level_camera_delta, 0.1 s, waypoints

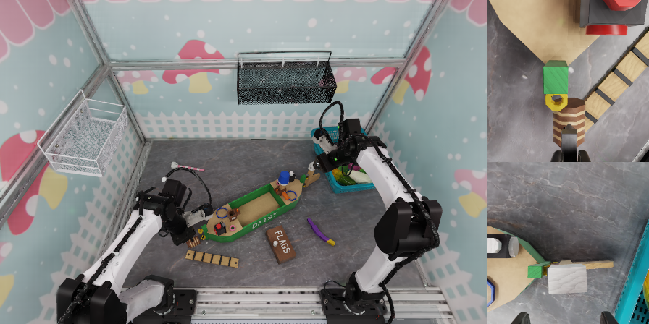R 291 687 548, -25 86 44, 87 0 50, 44. L -182 763 302, 22 97 8, 49 -5 -87, 9. Camera 886, 0 78 63, 100 0 0

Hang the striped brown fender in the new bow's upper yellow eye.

R500500500499500501501 L506488515507500498491
